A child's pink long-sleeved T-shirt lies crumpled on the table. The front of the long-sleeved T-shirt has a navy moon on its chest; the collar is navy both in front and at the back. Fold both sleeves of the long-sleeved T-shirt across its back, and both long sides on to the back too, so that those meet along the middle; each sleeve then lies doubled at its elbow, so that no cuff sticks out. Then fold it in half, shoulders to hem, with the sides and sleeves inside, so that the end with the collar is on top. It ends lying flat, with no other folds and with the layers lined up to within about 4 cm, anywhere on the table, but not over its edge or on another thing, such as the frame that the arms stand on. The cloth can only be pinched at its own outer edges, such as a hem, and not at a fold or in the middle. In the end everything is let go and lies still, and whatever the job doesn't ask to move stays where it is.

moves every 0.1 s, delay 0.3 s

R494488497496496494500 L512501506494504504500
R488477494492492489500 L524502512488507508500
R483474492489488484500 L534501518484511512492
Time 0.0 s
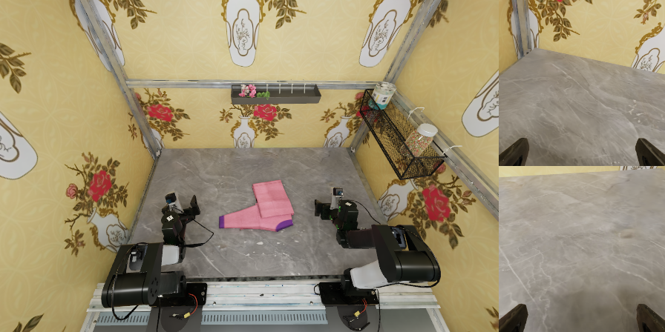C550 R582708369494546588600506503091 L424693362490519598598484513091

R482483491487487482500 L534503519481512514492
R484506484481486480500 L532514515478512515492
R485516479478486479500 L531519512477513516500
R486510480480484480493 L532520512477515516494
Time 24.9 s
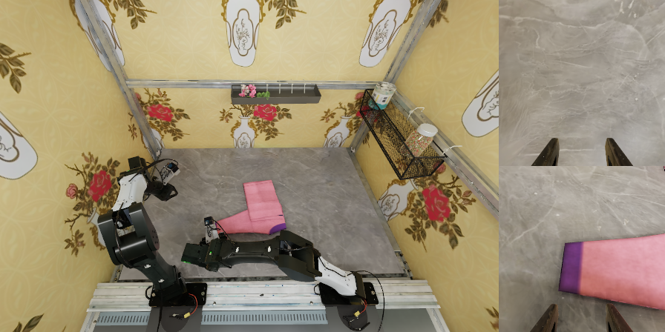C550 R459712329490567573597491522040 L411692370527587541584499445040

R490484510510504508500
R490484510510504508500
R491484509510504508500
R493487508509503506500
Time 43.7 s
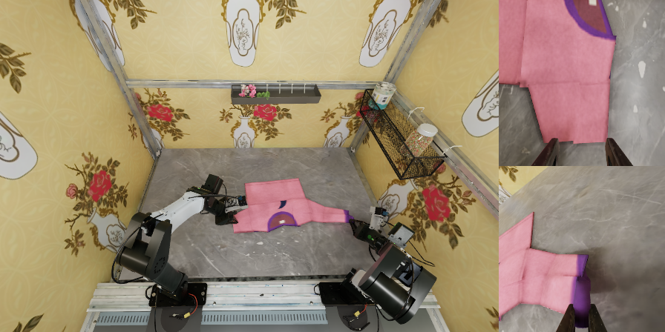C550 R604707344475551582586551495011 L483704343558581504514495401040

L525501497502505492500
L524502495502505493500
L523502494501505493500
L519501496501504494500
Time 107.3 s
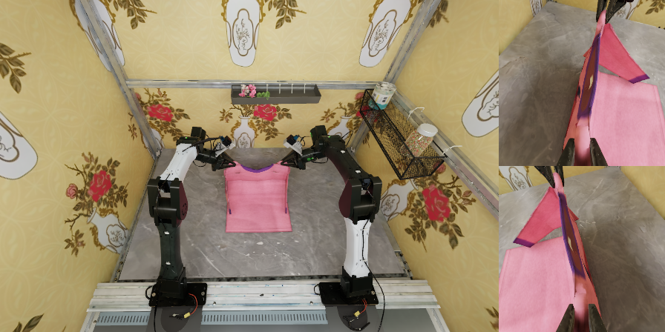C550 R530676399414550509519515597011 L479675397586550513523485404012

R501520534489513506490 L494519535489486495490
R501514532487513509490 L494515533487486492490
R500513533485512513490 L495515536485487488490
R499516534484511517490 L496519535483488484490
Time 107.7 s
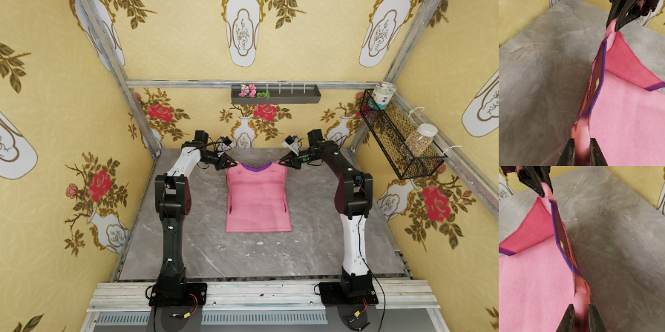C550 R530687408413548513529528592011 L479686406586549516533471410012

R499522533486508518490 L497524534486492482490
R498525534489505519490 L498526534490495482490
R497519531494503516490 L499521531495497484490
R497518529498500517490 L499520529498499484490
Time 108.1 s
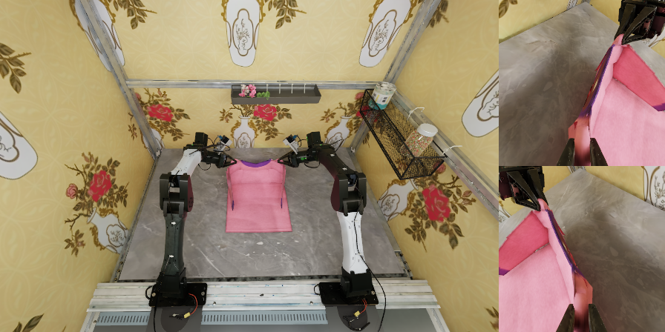C550 R530693416410541515534544583011 L478692414589542518538455419012

R497517528501499518490 L499519528500500483490
R497514527503499517490 L499515528502500483490
R499507519503499511530 L498508520503500488529
R497506512503500505530 L499508513502499495529
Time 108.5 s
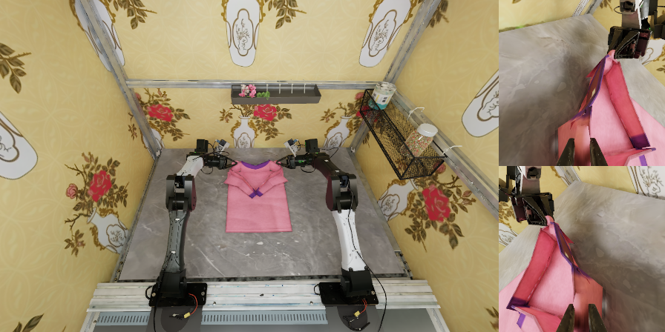C550 R529705426404525515527559576011 L478705423595527517531440426012

R496502505502501502522 L502506507502499499522
R495496503503500501500 L502498505503499500500
R495495502503500501500 L503495505504499500500
R495496502 L502496504503499500500
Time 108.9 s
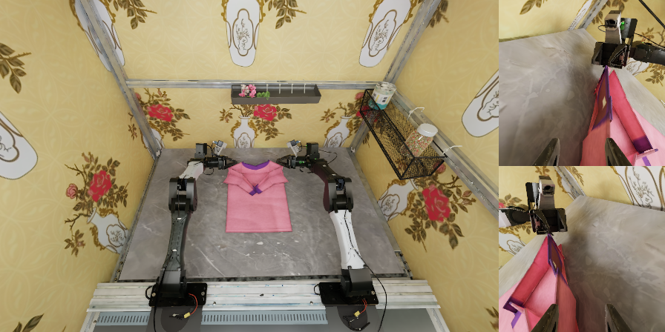C550 R531709430402516515522561576040 L477708427597517517524437426039

R508495506507500500500 L488496502508499500500
R521496510512500500500 L472497500511499501500
R526488511519500500500 L471489503518500501500
R527485509522501500500 L470476508524499501500
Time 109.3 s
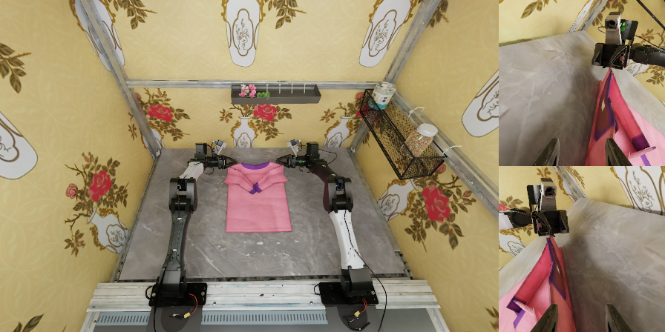C550 R531707431402515515521560577040 L477707428597516518524439425039

R522488497513504494500 L481475498516496508500
R513489486505507487500 L493476486508494514500
R505481479500510482500 L500477477500490519500
R504471479501513479500 L501475476498487522500
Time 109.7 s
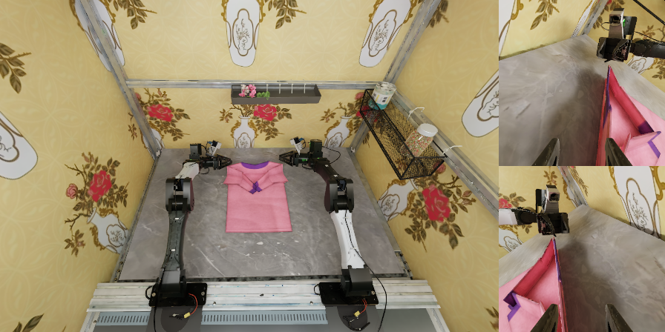C550 R537706433402512517521548585040 L469707429597515522526450417039

R502473479501514478500 L501481475497484524500
R502485478498516477500 L500491475495482524500
R504496479496517477500 L498499476494480524500
R506501478495519477500 L495500478495478524500
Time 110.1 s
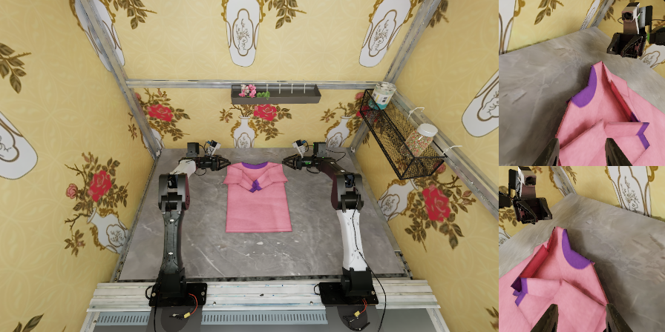C550 R539702425407528525536548580040 L469701421591531529541452422039

R508500479496521478500 L494498480496476523500
R509496479497522479500 L492495481498475522500
R510492482499523480500 L491493482500474521500
R511490484501524481500 L489494482501473520500
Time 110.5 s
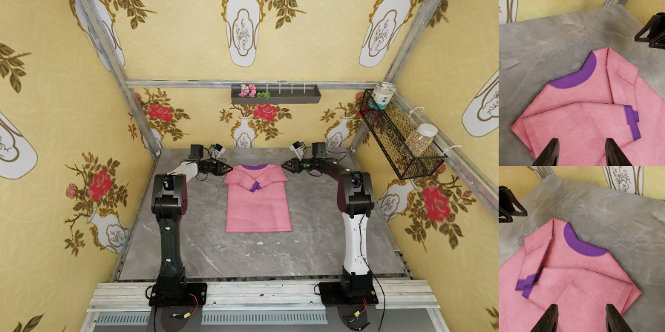C550 R538702416417545533553544572040 L471702411578550537560456433039

R512492484502525482500 L488497481503472519500
R513494484502526482500 L487500481504471518500
R513497484503527483500 L487501482505470518500
R514497484505528483500 L486501483507469517500
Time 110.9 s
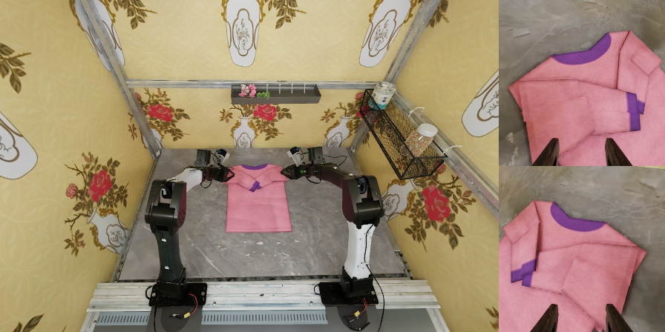C550 R537703407434561543572536559040 L472703402559565548579467448039

R515499484507529484500 L484501483510468516500
R517499485508529485500 L483502482511468515500
R517497488510528487500 L482500485513469513500
R518495491511526489500 L481497490514471511500
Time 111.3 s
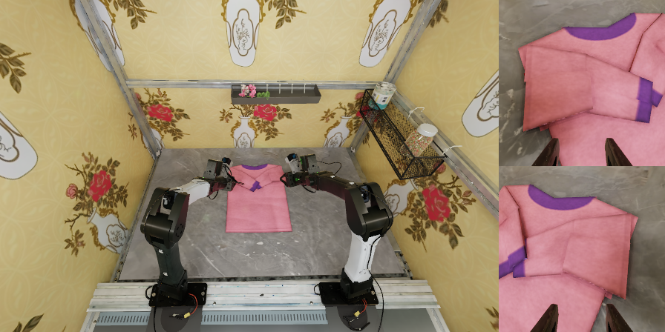C550 R537706396457572554589522541040 L474708391533573559594483469039

R518492494511523491500 L481493493514474510500
R517489500510518493500 L481489498512480507500
R516487501510516494500 L482485502510485505500
R514487501510515495500 L484485503508489503500
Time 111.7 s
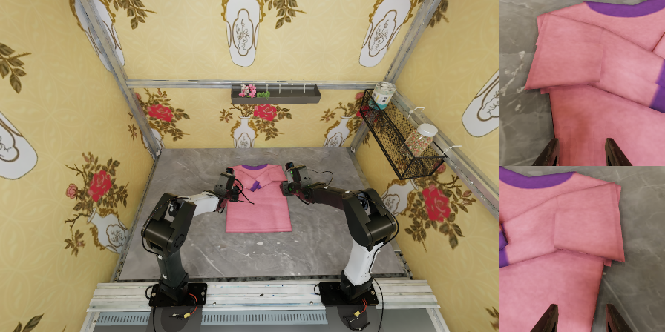C550 R537710390475574562596511526040 L474713384513573567599495486039

R513489497509513495500 L486486503506492503500
R511489497509512495500 L487488501505494502500
R512489497509512495500 L488489500505495502500
R511488498509512496500 L491490500504496502500
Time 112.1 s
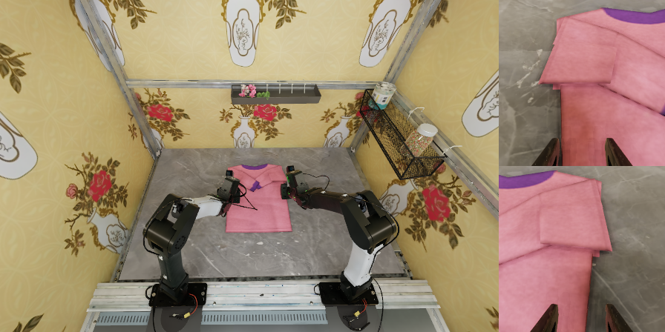C550 R539711388486572568599505515040 L473712384504569572600499495039

R511488499508511496500 L494494501503497502500
R511486501507509497500 L496498501
R511486502507507498500
R511487502506506498500
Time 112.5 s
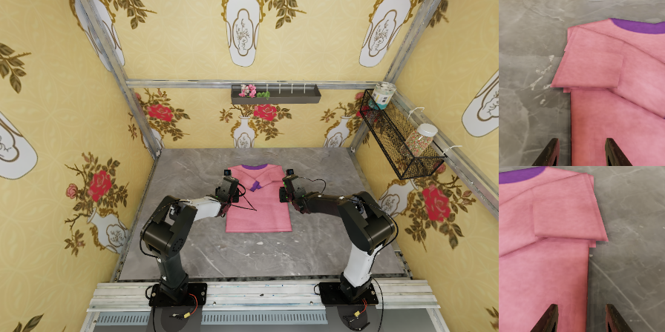C550 R539713385492571570600501509040 L471710384500566575600500499039

R510487502505505498500
R509486503505505498500
R509486503505505498500
R507488502505504498500
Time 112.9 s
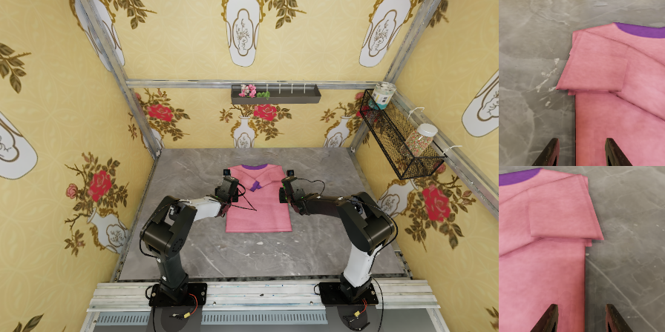C550 R540713385495569572600501506040 L470709385499566575600501501039

R505493501503503499500
R503498500
hold
hold
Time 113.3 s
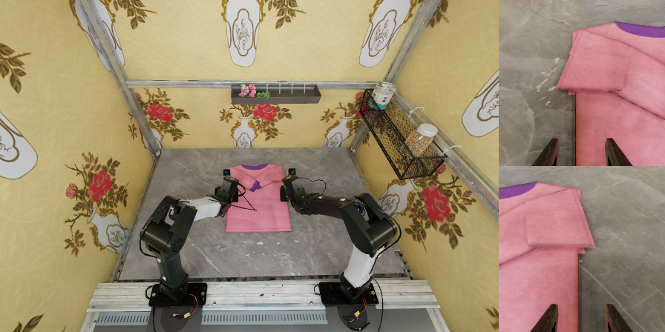C550 R541709386499566575600499502040 L470709384499566575600501501039

hold
hold
hold
hold
